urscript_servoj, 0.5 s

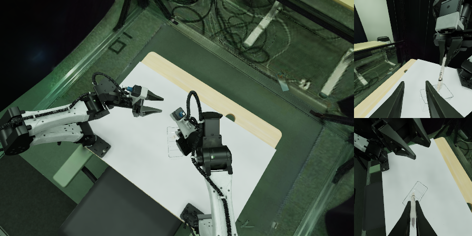R joints 38 80 79 -57 -29 -25, 213 -36 250, 6 67 -74, 96 -25 -15, 9. L joints -24 59 27 28 39 2, 258 81 251, 46 -89 -6, -89 -46 2, 42. Camera 63 -130 996, 24 17 -96, 57 -82 0
servoj([0.6717, 1.3891, 1.3712, -0.9904, -0.5099, -0.4431]) # right
rq_move(230) # right
servoj([-0.4152, 1.0323, 0.4627, 0.4863, 0.6733, 0.0365]) # left
rq_move(142) # left

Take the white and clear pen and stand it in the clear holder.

servoj([0.8075, 1.4158, 1.4757, -1.1074, -0.2695, -0.3768]) # right
rq_move(247) # right
servoj([-0.4051, 1.0187, 0.4662, 0.4440, 0.6705, 0.0502]) # left
